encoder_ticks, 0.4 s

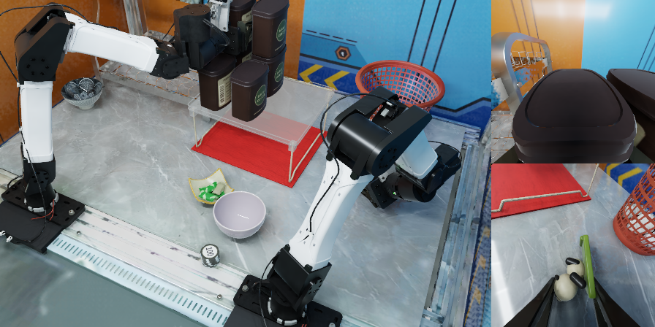R joints -27 113 59 -20 -48 -83, 385 -360 24, 50 58 -64, 84 -50 20, 49. L joints -39 105 75 29 -37 -1, 483 44 301, 100 -4 -1, -4 -100 0, 66. Camera -437 -434 807, 66 32 -68, 44 -90 0
1743,3330,2724,1817,1500,1099,49,1603,3241,2904,2377,1630,2034,66

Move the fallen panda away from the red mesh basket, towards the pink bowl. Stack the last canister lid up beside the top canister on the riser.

1742,3326,2707,1801,1471,1089,6,1605,3247,2902,2404,1638,2045,25
